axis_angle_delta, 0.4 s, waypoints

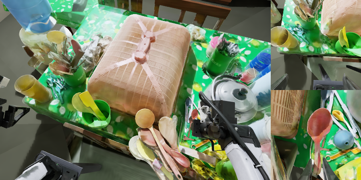R 378 -215 130, 27 16 -95, 25 -96 -9, 17. L 178 423 314, 56 -1 -83, 0 -100 1, 92. Camera 153 -18 768, 43 16 -89, 34 -94 0

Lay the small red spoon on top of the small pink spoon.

right position: -0.1 0.3 -6.1; rotation: 0.19 0.55 -0.81 5.5; gripper: 1.3
left position: 0.0 0.0 0.0; gripper: 9.2
